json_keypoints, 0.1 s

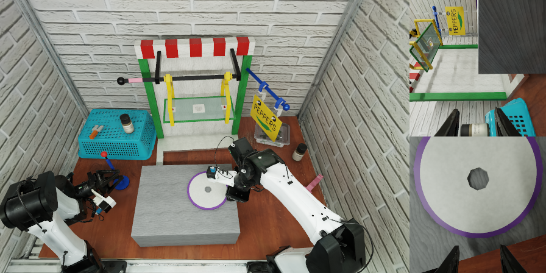R 223 -152 173, 9 27 -96, 96 -28 1, 46. L 300 266 143, 50 -86 0, 0 0 -100, 39. Camera -115 -57 903, 62 0 -78, 0 -100 1
{"right": {"points": [212.4, -184.6, 288.3, 191.4, -142.8, 173.0, 254.7, -161.6, 173.6]}, "left": {"points": [239.8, 370.1, 142.8, 300.1, 266.4, 113.1, 300.1, 266.4, 172.3]}}

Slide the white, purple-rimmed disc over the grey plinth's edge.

{"right": {"points": [211.3, -186.8, 287.9, 189.2, -144.4, 172.8, 253.9, -163.6, 173.1]}, "left": {"points": [239.8, 370.1, 143.0, 300.2, 266.4, 112.8, 300.1, 266.4, 173.0]}}
